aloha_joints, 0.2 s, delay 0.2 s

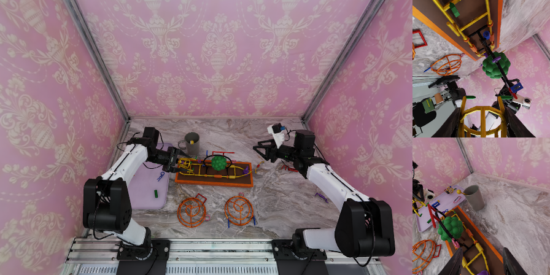R joints 3 78 48 -1 -50 -6, 358 -167 226, 53 78 -34, 72 -63 -31, 46. L joints -3 90 67 -55 58 -70, 292 144 193, 6 -85 -52, 84 -24 48, 51. Camera -120 58 882, 63 0 -78, 0 -100 0
[-0.057, 1.573, 1.164, -0.955, 1.014, -1.215, 0.54, 0.049, 1.356, 0.838, -0.025, -0.874, -0.110, 0.49]

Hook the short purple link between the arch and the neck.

[0.038, 1.892, 1.238, -1.037, 0.895, -1.417, 0.10, -0.127, 1.477, 0.931, -0.325, -0.513, -0.541, 0.44]
